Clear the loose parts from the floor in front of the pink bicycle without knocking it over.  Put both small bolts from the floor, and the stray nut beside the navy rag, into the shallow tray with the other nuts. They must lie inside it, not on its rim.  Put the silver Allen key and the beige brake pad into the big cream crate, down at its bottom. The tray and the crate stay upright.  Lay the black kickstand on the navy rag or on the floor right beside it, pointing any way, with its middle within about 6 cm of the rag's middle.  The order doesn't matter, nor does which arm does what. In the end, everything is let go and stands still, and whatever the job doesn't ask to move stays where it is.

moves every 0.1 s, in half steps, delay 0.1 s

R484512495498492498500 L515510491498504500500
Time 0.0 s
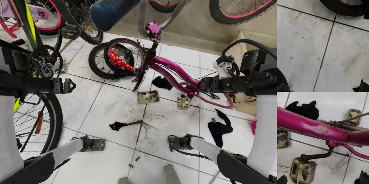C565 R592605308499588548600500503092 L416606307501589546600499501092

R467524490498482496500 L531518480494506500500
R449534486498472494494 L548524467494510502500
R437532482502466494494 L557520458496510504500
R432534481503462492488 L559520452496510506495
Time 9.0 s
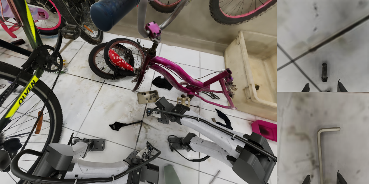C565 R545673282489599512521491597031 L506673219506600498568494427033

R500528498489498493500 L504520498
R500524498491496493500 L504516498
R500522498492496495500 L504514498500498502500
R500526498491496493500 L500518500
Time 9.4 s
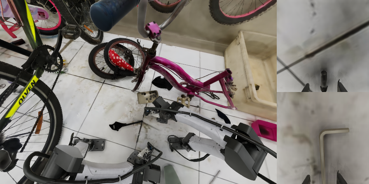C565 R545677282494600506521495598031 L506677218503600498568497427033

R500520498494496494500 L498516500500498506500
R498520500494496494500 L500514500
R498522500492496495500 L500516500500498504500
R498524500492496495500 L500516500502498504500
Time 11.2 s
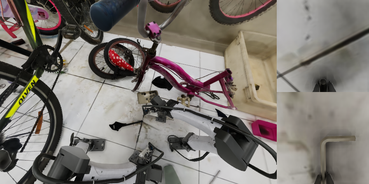C565 R544679282498600501520499598006 L507680218501600499568499427010

R506512494496496496495 L492514503502498504491
R506512494496498496495 L490514503502498504491
R506494494502498504495 L492494503500498500491
R506478494511498509495 L492476501498498494491
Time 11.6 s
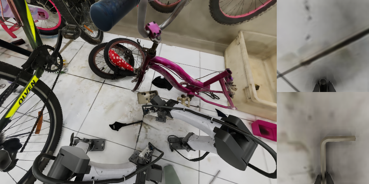C565 R544679283498600501519499598006 L507680218501600499569499427010

R506460494517498517495 L492456501497498488491
R507450491521500521495 L494436500495498482491
R509462489517500515495 L494432500495500480491
R511476487511500511495 L490444503495500484491
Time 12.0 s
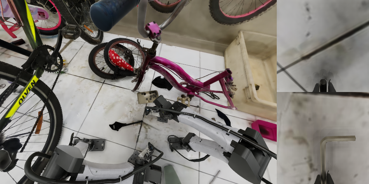C565 R543671284488598513519490598006 L508675217506600498569494428010

R513496485 L484468503497500492491
R515508483 L482482505
R513512485 L484486505
R513514485 L484484505
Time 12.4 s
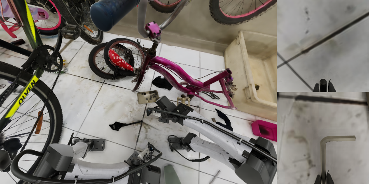C565 R543668284484597517520486597006 L509671217510599497568491428010

R513512485 L486484505
R513512485 L486484505
R509508489 L492486503
R504504494 L494494502
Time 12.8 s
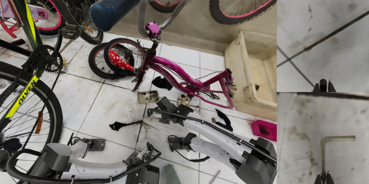C565 R544669283485597516520487597006 L508670218511599497568490428010

R502502496 L494500502
hold
hold
hold
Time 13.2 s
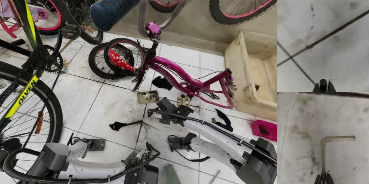C565 R544669282485598516519487597006 L507670218511599497568490428010

hold
R508484493504508502495
R515466489506514502495
R527444488512524505495 L504490522502500502491
R531432490516532505495 L505480544
R530424496519534507495 L514472555504502500491
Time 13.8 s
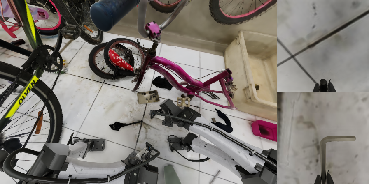C565 R549664278485597518525486596006 L505670219509600497569492428010

R532420504521538509495 L525468566506506494491
R533410512523538510495 L533466574505510492491
R533408514523538510495 L534468580508510493491
R537410517523540510495 L534472584508510493491
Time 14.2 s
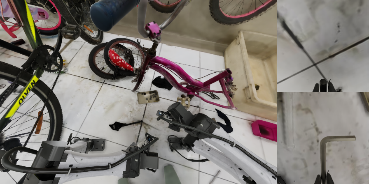C565 R555654274486596525539482590006 L505667230506600498570494429010

R543412519523542510495 L532478584510512495491
R552414520521542511495 L528486588510512497491
R556416520521542513495 L528492590510512499491
R560420522521540511495 L527498594512512501491
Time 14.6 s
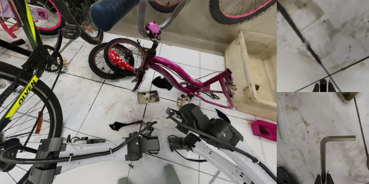C565 R563643273487593535557478579006 L508664243508600500569494428010

R564424520521536511495 L525504595512512503491
R566428521521532509495 L523504595512512503491
R564432520519526509495 L523504597512510503491
R562438520517522509495 L523504597512510503491
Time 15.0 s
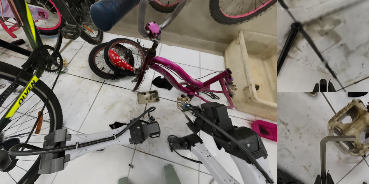C565 R576634275494589545577475559006 L509663257508600502568496427010

R560440520519516509495 L523504597512510505491
R560442522519512509495 L523506599510512505491
R560444526519510507495 L523506601510510505491
R558446532517508507495 L519506599510510505491
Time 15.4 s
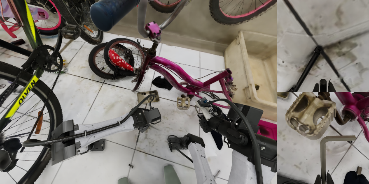C565 R589628276501586551590476537006 L512663271507600505567499426010

R562448532519508507495 L519508599512510505491
R568448533519512507495 L519508601512510505491
R570450531519516507495 L517508599512510505491
R572450531519518507495 L517510599511510507491
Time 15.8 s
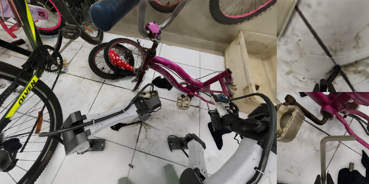C565 R601623279503583555595480524006 L513663285507599508566502425010

R578450533518522505495 L517512601511510507491
R580450532518524505495 L517516601510508505491
R584452530519526507495 L513522599511508507491
R586452528519530509495 L513524599511508507491
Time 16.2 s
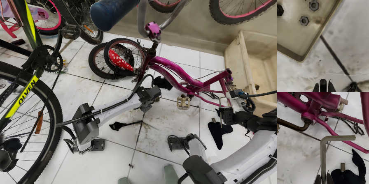C565 R613618282508580560598483511006 L515663299506599511564505424010

R586452528517532509495 L513528597513508507491
R586452528517534509495 L510540584511508507491
R590454526517536511495 L507550568509508509491
R588454524517536511495 L506556560507508510491
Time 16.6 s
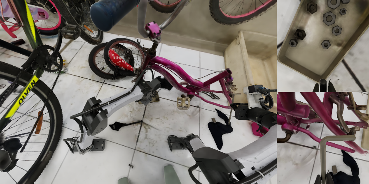C565 R627614286513577563599487494006 L517666311504599514563509423010

R590454524517536511495 L507556546505506508491
R592456524517536511495 L506554536503504508491
R590456524517536511495 L506550528501502508491
R590458522517536511495 L508538526502502506491
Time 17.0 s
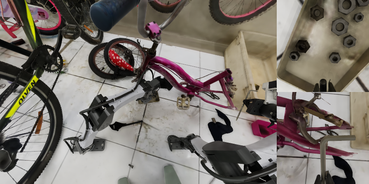C565 R640610290520574564597493477006 L517674315501599514561510421010

R592460522517538511495 L504526522504502504491
R596460519517538511495 L504516522
R597462517515540511495 L504514522
R599464517515540511495 L501514520
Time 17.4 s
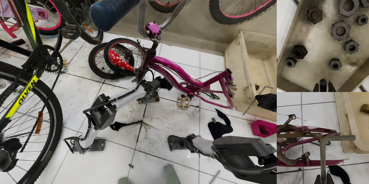C565 R653606294527570566592501462006 L517676316500599513560510421010

R599464517515540511495 L501514520
R601466515515542509495 L501514518502500504515
R601468515515542509495 L501512512502500504515
R601470513513542509495 L500506504500500502511
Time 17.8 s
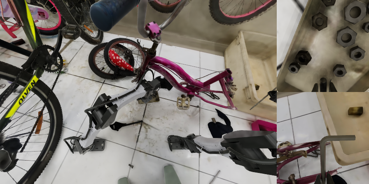C565 R667603297534568565584508447006 L517677318500599515560512421018

R603470513513542511495
R605472515515544509495
R603478515515544509495
R601482515515544509495
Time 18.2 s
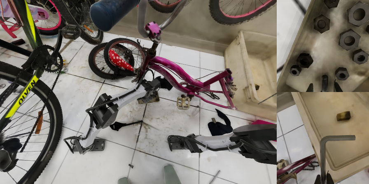C565 R681600300542567562573516434006 L517677318499599515560513421023

R601484517515544509495
R601490517515546509495
R599498517515548509495
R594512520515548511495
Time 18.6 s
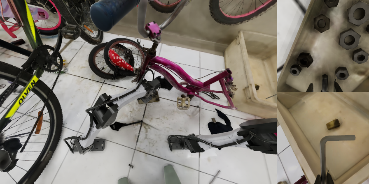C565 R696598303551565557557524422006 L517677318499599515560513421023

R588520524515548511495
R580534528515546511495
R576544529515548509495
R566552529515548509495
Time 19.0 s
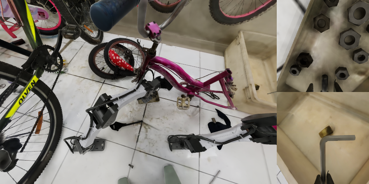C565 R709603306558565549538532413006 L517678318499599515560513421023

R560556530513548509495
R548564529511546511495
R546572529511546511495
R538574527511546511495
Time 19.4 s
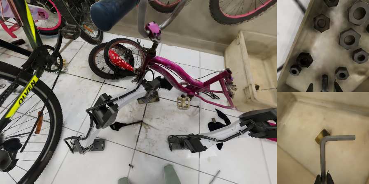C565 R716613311562567541519538409006 L517678318499599515560513421023

R532584526509546513495
R526600524505544518495
R524612522505542518495
R521608517505540518495
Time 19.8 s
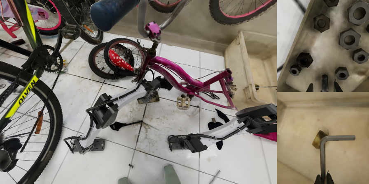C565 R719624316564570532499542409006 L517678318499599515560513421023

R515600511505540518495
R510600503505538520495
R506604500505536520495
R502600494506534522495
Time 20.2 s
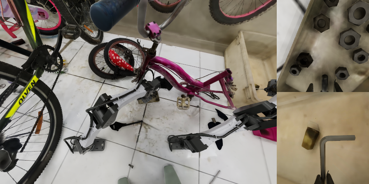C565 R720639317561576523480543412006 L517678318499599515560513421023

R499604490506532522495
R497604488506528524495
R497602486506526524495
R501594488506524522495
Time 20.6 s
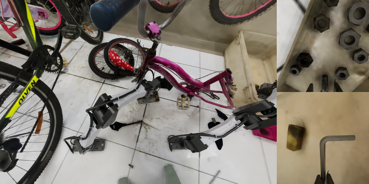C565 R718651316554582519464543417006 L517678318499599515560513421023

R501586492505520520495
R505572490505516516495
R511558491503512510495
R517550491502510506495
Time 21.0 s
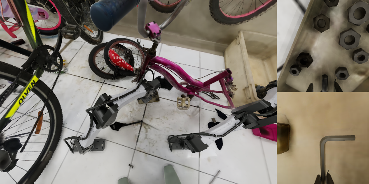C565 R717661316548586518455541421006 L517678318499599515560513421023

R520548493500508504495
R520542495500508502495
R522530496502508498495
R526518496502508496495
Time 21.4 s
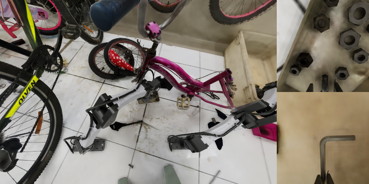C565 R717667316544588517452539421006 L517678318499599515560513421023

R526518496502506496495
R524526494500506498495
R524522494500506496495
R522514494502506496514
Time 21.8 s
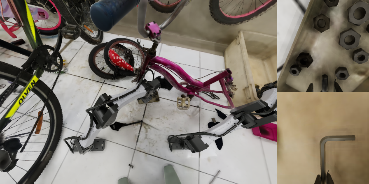C565 R718670316544588517452539422006 L517678318499599515560513421023

R522506494502506494514
R520508493500506496510
R515510491500506498500
R515510491500506498500
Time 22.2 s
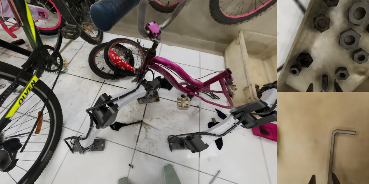C565 R718670316545587517452540422018 L517678318499599515560513421023

R514508493500506498500
R512506495
R508500497
R506496500
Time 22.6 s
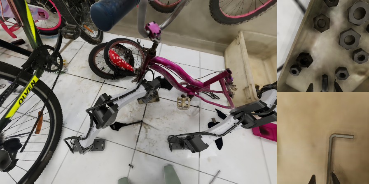C565 R720671316545588517450540423018 L517678318499599515560513421023

R506496500
R504498500
hold
R498504498
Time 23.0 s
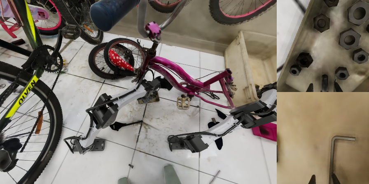C565 R720671316547587516450541424018 L517678318499599515560513421023

hold
hold
R490486497 L500480498504500498500
R483468493 L502462496506500494500
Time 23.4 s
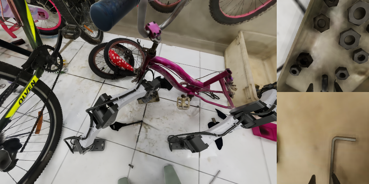C565 R721671316547587516450541424018 L517678318499599515560513421023

R479448493500498498500 L499442484507506491500
R477428494500498494500 L496422470507512487500
R484402501501498488500 L492418448507518483500
R491384509503496484500 L495424430505524482500
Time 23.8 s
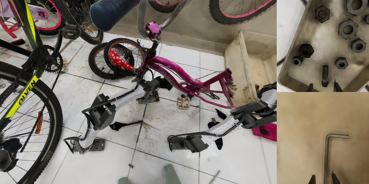C565 R719670314546588515450539423018 L516674316500599516559513420023

R497378512503496480500 L490446410501528484500
R505370516504494476500 L487464405499528486500
R507356518506494472500 L483474405497526486500
R505348518508496467500 L483476407497526486500
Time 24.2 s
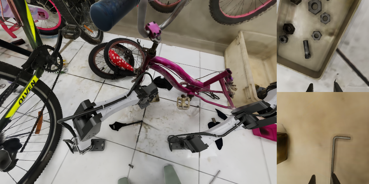C565 R720660314551585514451542424018 L514667304509598516550510414023

R491346511508496471506 L481476405497526486500
R478346508506498476506 L481478405499526486500
R460356501505500484505 L481480405499524484505
R450368497503502488500 L481484405497524484505
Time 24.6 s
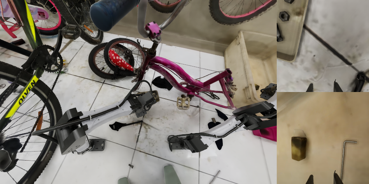C565 R721645312559580515454548425024 L511666290516598513540506409024

R439374494505504492500 L479486405497522486500
R435376490506506494500 L479488405497522486500
R429382487508508495500 L479490405497522486500
R427388485508510495500 L477490407497522486500
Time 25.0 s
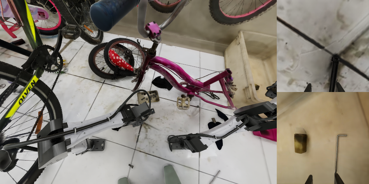C565 R713634309557581511451545426025 L508665276523597510530503405028

R421398481506512498505 L477492407495522484500
R416414478504512502505 L475492407495520484500
R414436474504514504505 L475494407495520486500
R414450468502514506500 L475494407495518486500
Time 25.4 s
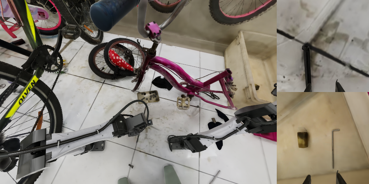C565 R703622305557582508445546430030 L505665262530595506518500402028

R411460462503514508500 L476496409495518486500
R411464460505514508500 L474498410495516486500
R409474458505514508500 L474500410493516486500
R409484456505514508500 L472500412493516486500
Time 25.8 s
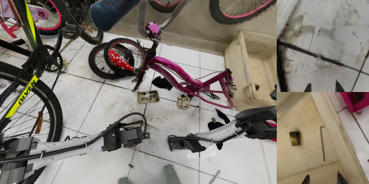C565 R692618298553585504437542435032 L502664248536593501506498400028

R411494456505514510505 L472502412493514488500
R413502458505514510505 L472502414493514488500
R417512460507514510500 L470506416493514488500
R419520462507514510500 L468508420495514486500
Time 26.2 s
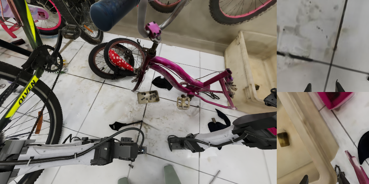C565 R680620290547588500429538441037 L499664233541591493494495400028

R421528465509514509500 L468514422495514486500
R424536469511514511500 L467518426495514486500
R426544475511512513500 L468526438495514488500
R430552479511512515500 L468528448495514486500
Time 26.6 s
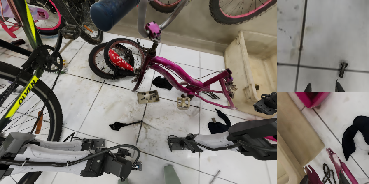C565 R669626283542591497422534448037 L496666218547587484480492402028

R433558485513512515500 L474526466497512488500
R435560487513512515500 L474524478497510490500
R435562488513512515500 L483516493499504492500
R437564490513512517500 L486510499
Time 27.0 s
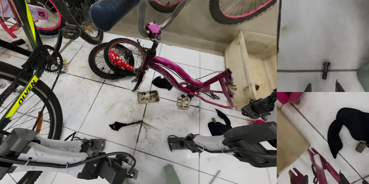C565 R661637280534594498416530455037 L493670211550584478472491404028

R439566492513514517500 L488504503
R439568492515514519500 L490502503
R443570494515514519500 L490504505
R445570494515514519500 L490504505
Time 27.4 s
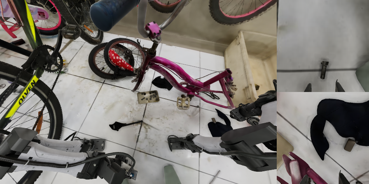C565 R653649278526597500411524462037 L493670210550583477471491405028

R452568495515514519500 L494502504
R456560497513512519500
R462548499513510515500
R468544502511508515500
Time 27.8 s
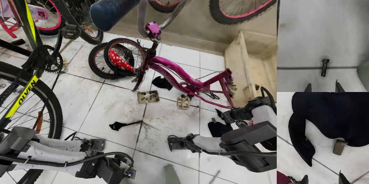C565 R649660278519598503407519470037 L492670211552583478472492404028

R470540502507506516500
R474538502507506514500
R474536500505504514500
R474532498505504514500
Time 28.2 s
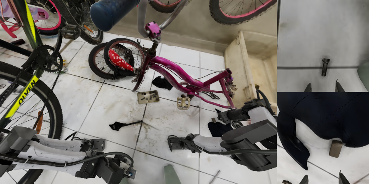C565 R647665278515599506405516474037 L492670211552583478472492404028

R476524498503502512500
R478524498503502510500
R478526500503502510500
R478530500503504512500
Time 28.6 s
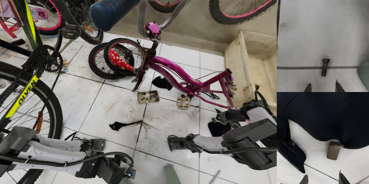C565 R647667279513599507404514475037 L492670211552583478472492404028

R478526498503502512500
R478518496503502510500
R478514496503500508500
R480512497502500506500
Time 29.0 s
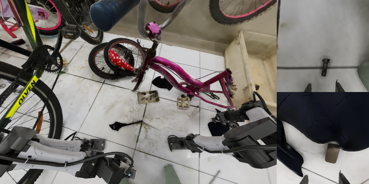C565 R646669279511599507404512477037 L492670211552583478472492404028

R480510497500500506500
R480510497500500506500
R484506497
R488504499
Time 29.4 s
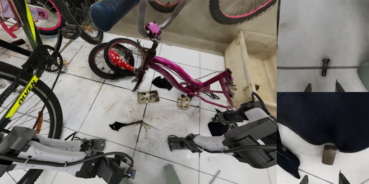C565 R645671278509599507403510477037 L492670211552583478472492404028

R494498500
R498496502
R500496502
R500496502
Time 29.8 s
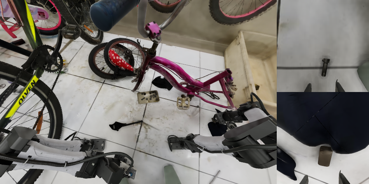C565 R644671278508599508403509477037 L492670211552583478472492404028

R500496500
R500496500
R500496500
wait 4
R502512502498504504500 L506512496502502506500
R504526502497508508500 L512524493507506512500
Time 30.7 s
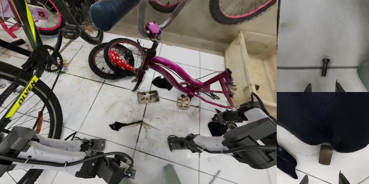C565 R644671278508599508403510477037 L492670211552583478472492404028

R504534502495512512500 L516534493509506515500
R504538504493512513500 L523522490509508511500
R509526507495510508500 L527502488504506502500
R513520509496508506500 L527500488504506500500
